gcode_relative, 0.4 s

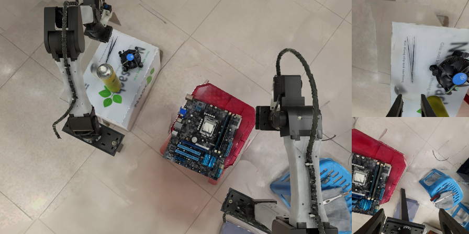R 261 -204 682, 25 -3 -97, 39 -91 13, 75. L 372 499 355, 12 2 -99, 14 -99 0, 26. Camera -23 -29 1552, 18 9 -98, 44 -90 0

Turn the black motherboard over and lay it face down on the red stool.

T1 G91 G1 X-61.1 Y75.3 Z-47.9 A-13.0 B1.4 C15.6 S59.9
T2 G91 G1 X0.8 Y-1.3 Z76.1 A0.8 B-4.4 C-0.2 S25.7
